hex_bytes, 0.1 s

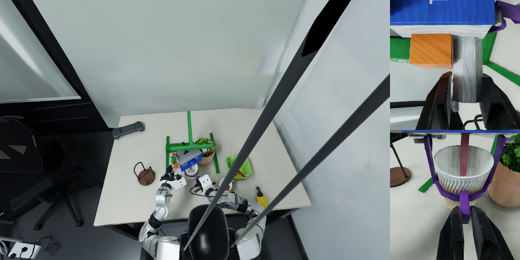R 6 879 373, -50 37 79, 84 -2 54, 9. L -126 826 407, 10 27 96, 20 94 -29, 24. Camera 1023, -1 78 62, 100 1 0

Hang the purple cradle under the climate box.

7FD7FF7FD80C7FE808FFF800800800800800800FFF
